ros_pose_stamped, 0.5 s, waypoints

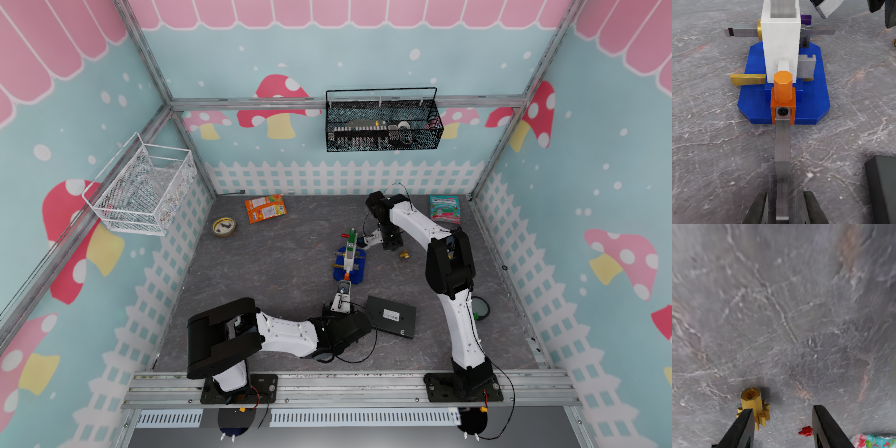R 443 -163 51, 14 -25 -96, 98 14 11, 37. L 229 19 61, 85 -16 -50, -19 -98 0, 22. Camera -125 46 876, 63 -1 -78, -1 -100 0
right_pose: {position: {x: 0.4432, y: -0.1627, z: 0.0512}, orientation: {x: 0.653, y: 0.744, z: -0.046, w: 0.135}}
right_gripper: {position: 0.0374}
left_pose: {position: {x: 0.2286, y: 0.0188, z: 0.0606}, orientation: {x: 0.863, y: -0.084, z: 0.497, w: 0.047}}
left_gripper: {position: 0.0217}

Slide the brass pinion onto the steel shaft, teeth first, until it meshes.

right_pose: {position: {x: 0.4235, y: -0.1824, z: 0.0470}, orientation: {x: 0.641, y: 0.749, z: -0.106, w: 0.126}}
right_gripper: {position: 0.0386}
left_pose: {position: {x: 0.2286, y: 0.0188, z: 0.0607}, orientation: {x: 0.862, y: -0.084, z: 0.497, w: 0.047}}
